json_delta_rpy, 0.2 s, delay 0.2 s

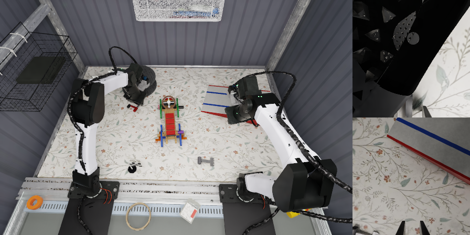R 268 -257 154, 41 11 -91, 25 -97 0, 16. L 447 176 16, 19 -8 -98, -43 -90 -1, 27. Camera -189 -47 818, 56 3 -83, 3 -100 -1

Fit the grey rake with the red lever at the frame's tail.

{"right": {"grip": 0.16}, "left": {"position": {"x": 0.3, "y": -0.2, "z": 0.2}, "grip": 0.25}}
